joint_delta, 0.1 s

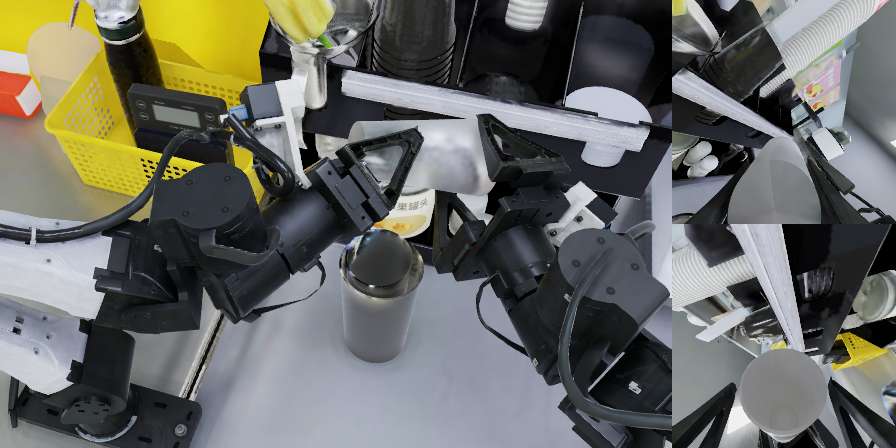R joints 58 41 23 21 24 105, 217 -51 295, 83 56 4, -12 24 -96, 91. L joints -72 52 27 31 -40 -52, 198 12 312, 85 -52 9, -35 -44 83, 54. Camera -212 -52 770, 57 16 -81, 28 -96 0

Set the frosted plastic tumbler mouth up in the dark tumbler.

R488529506523480497501 L500500500500500500489
